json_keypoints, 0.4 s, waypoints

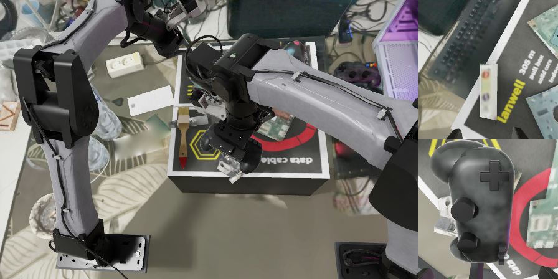R 241 -7 108, -2 -1 -100, 86 -51 -1, 92. L 523 147 65, 26 -51 -82, -87 -49 3, 45. Camera 1 -4 701, 36 11 -93, 4 -99 -10
{"right": {"points": [243.5, -5.4, 228.3, 193.2, 21.3, 108.8, 289.7, -35.5, 107.9]}, "left": {"points": [492.0, 208.3, 163.6, 494.8, 131.1, 66.2, 551.5, 162.7, 64.5]}}

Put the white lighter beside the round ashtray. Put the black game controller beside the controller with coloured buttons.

{"right": {"points": [239.6, 1.8, 178.3, 193.0, 33.0, 58.3, 290.5, -22.2, 58.4]}, "left": {"points": [509.1, 172.4, 114.4, 512.7, 95.8, 16.6, 569.5, 126.8, 15.9]}}
